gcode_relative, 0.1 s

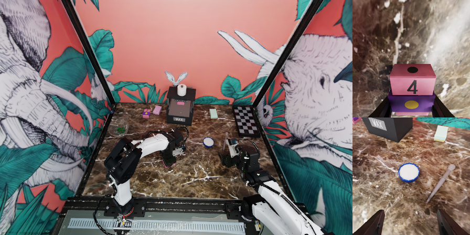R 265 -217 120, 77 28 -57, 35 -94 0, 70. L 242 103 25, -2 1 -100, -88 -48 1, 54. Camera -115 53 863, 64 1 -77, 2 -100 1

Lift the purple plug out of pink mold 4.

T1 G91 G1 X0.0 Y0.0 Z0.0 A0.0 B0.0 C0.0 S70.0
T2 G91 G1 X1.0 Y9.7 Z0.0 A0.0 B0.0 C1.4 S13.6
